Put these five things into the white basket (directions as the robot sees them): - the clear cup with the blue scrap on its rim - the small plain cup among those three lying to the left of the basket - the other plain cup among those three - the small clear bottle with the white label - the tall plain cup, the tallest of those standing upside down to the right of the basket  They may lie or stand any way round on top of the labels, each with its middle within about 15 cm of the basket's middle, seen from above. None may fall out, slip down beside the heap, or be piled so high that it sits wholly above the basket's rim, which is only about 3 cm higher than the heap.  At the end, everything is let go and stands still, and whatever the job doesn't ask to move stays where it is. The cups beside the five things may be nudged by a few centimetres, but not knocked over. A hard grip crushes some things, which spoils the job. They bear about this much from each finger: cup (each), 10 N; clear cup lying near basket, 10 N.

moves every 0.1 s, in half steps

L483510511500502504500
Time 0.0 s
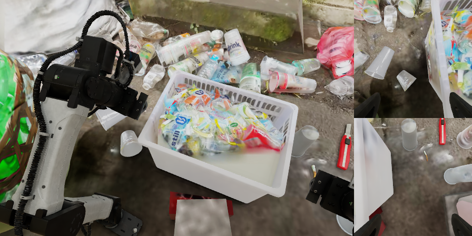C560 R588637280522588542590499456094 L465634341522587544589501454094

L467522521499504509500
L434544545497510514500
L413560564497518520500
L399572578497528520500
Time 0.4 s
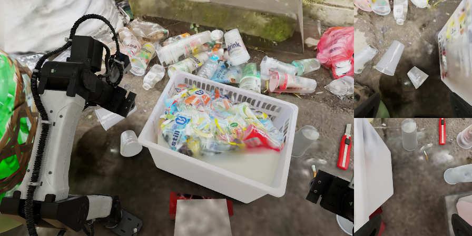C560 R588637280522588542590499456094 L452642347514591540589506456094

L401574583499540520500
L402572585502548516500
L405572586503554514500
L405574586504558511500
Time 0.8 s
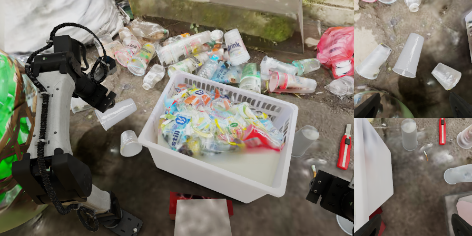C560 R588637280522588542590499456094 L433656359510594532581511442094

L405574586505562509500
L403564592511566506500
L401556594515568505500
L406554590517568504500
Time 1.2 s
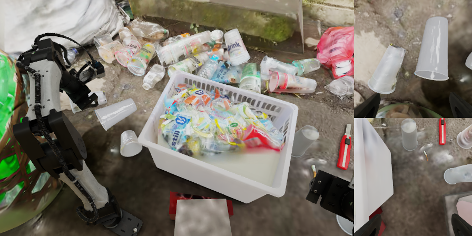C560 R588637280522588542590499456094 L417669370513595527566512426094

L412558583516566502500
L428552569513560499500
L440544555512554498500
L459530533509542495500
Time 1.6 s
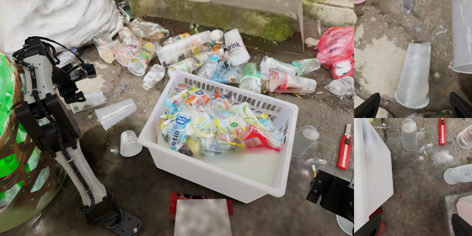C560 R588637280522588542590499456094 L401680386516594529540521411094

L472522511503532492500
L489512494500520489500
L499504486498512488500
L504502481497506486500
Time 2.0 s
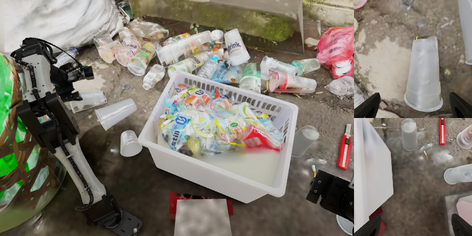C560 R588637280522588542590499456094 L399682388517594530531523408094

L502502482494504485500
L500502483497502486500
L500502483497500486500
L502504482496500489500
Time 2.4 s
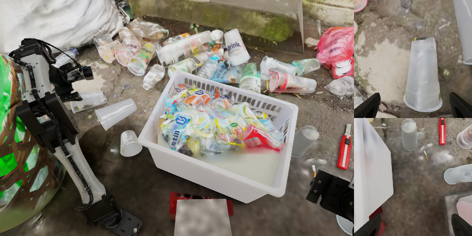C560 R588637280522588542590499456094 L399682388521593529530522407094

L501504485495498491500
L499504492496500495500
hold
hold
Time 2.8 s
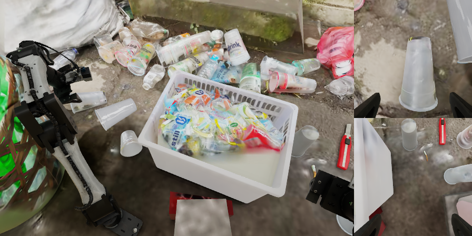C560 R588637280522588542590499456094 L399682386524593527531520407094

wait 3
L504518505
L509538507500500504500
L517572511498502507500
L522592519500502511500
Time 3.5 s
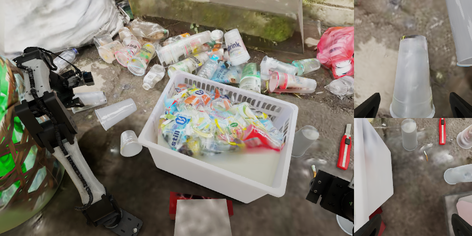C560 R588637280522588542590499456094 L400690384526594523531515406094

L520580531504502516500
L517564538509502518500
L513546540510502515495
L510540532508500514495
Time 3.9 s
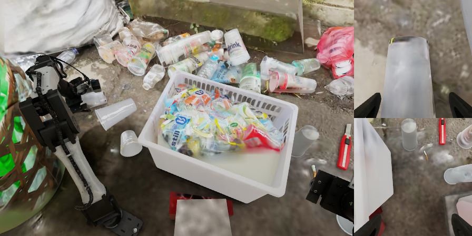C560 R588637280522588542590499456094 L402700386524594525530517406091

L505526524505500513495
L507522517502500510495
L509518512499500509495
L511518511499500509495
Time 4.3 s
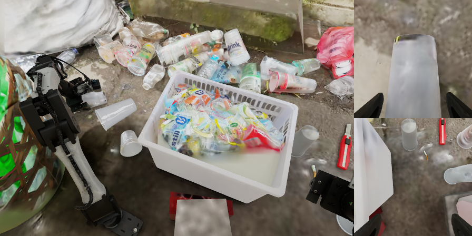C560 R588637280522588542590499456094 L401701388523594527530520407086

L512518508497500510495
L512518508497500508495
L511514506498500507495
L506510504500500504495
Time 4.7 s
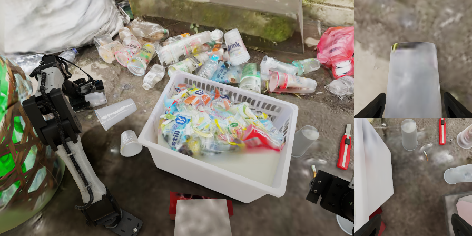C560 R588637280522588542590499456094 L403703388521594526529519406078

L498506501499500503495
L494498502501500502495
L496496501500500500495
L498496501500500500495
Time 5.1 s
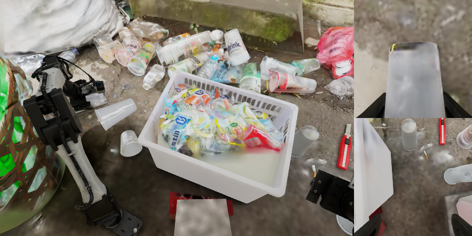C560 R588637280522588542590499456094 L403704388520595525529519406072

L499496503502500499495
L499496503502500499495
L499496503502500499495
L499496503502500499509
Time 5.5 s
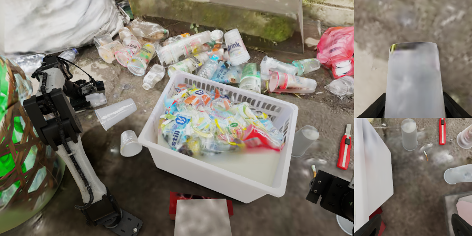C560 R588637280522588542590499456094 L403704388520595525529519406072

L501496504
L501496504
L501496504
L499496503
L501496502
L501496504
L501496504
L501496502
hold
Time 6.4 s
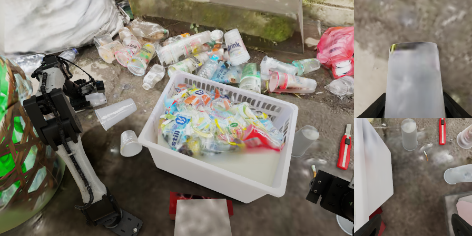C560 R588637280522588542590499456094 L403703389519595526529519406072

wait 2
L513476501
L525454503500498500500
L547412495500494500500
L574374482500492500500
L598344453500492500500
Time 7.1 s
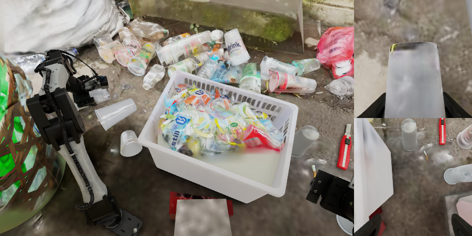C560 R588637280522588542590499456094 L410696390520594526531519407072

L603322434506490504500
L602330415506488504500
L601354401501488502500
L596376400496490501500
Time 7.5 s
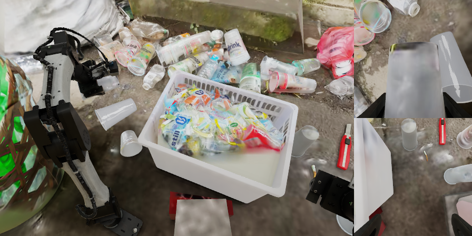C560 R588637280522588542590499456094 L427668383519592535532528410072

L596386398494490500500
L595386397496492500500
L595380397498494501500
L596376398503498501500
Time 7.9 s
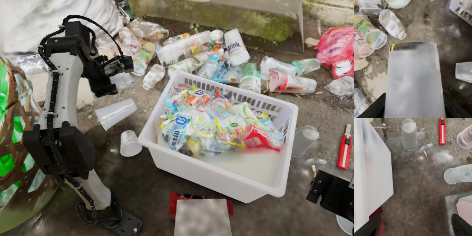C560 R588637280522588542590499456094 L445651371522591535532527409072

L596378400504500500500
L585402405503502501500
L572426410499504503500
L545454427497502503500
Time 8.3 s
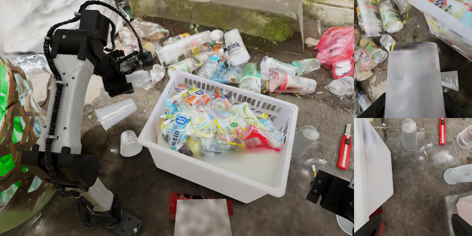C560 R588637280522588542590499456094 L462637361526590536526529408072

L527468442
L506478459500496506500
L493478471505496507500
L486478475507496506500
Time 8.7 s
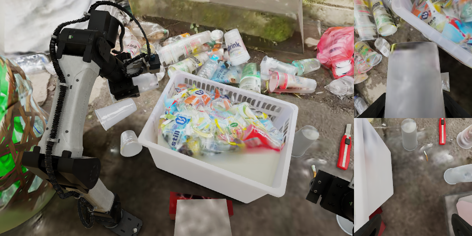C560 R588637280522588542590499456094 L466636358526591533525526407072

L487476477507496506500
L487476477507496506500
L487478477507496506500
L488478481506498504500
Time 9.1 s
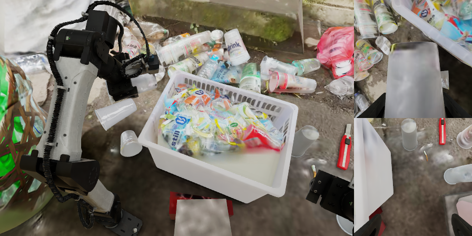C560 R588637280522588542590499456094 L465635356525591535526528408072

L493486488
L497498497
L499506503
L501506504
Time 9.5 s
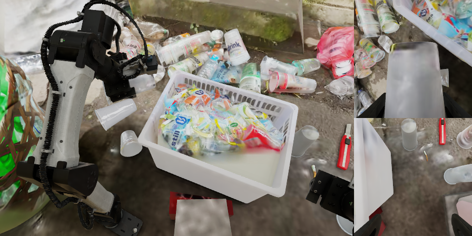C560 R588637280522588542590499456094 L464633354524590536526530408072

L501506504
L501506504
L501506504
L501506504
L501506504
L501506504
L501506504
L521496492502506499500
L540486480503510497500
L580470456505520496500
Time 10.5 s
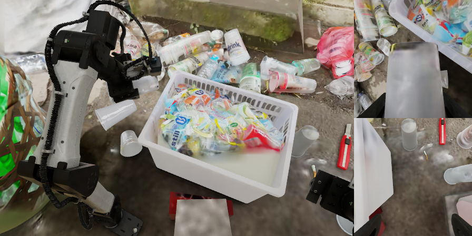C560 R588637280522588542590499456094 L469633353525590535522530407072

L606456435508526493500
L625450419507532491500
L629454411507532491500
L625468408504532494500
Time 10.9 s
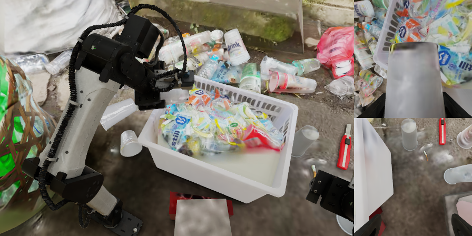C560 R588637280522588542590499456094 L492628341536588530501531405072

L627484412503532497500
L627500418500530500500
L631512428499530503500
L636522436498526505500
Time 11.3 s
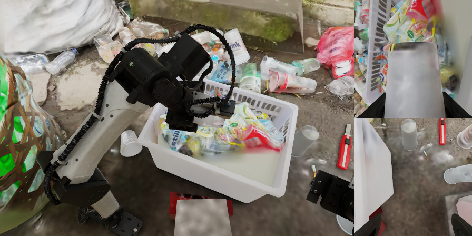C560 R588637280522588542590499456094 L515628324542589520478531408072

L637524438500522504500
L628534444500518504500
L619542447500514506500
L593552468500506506500
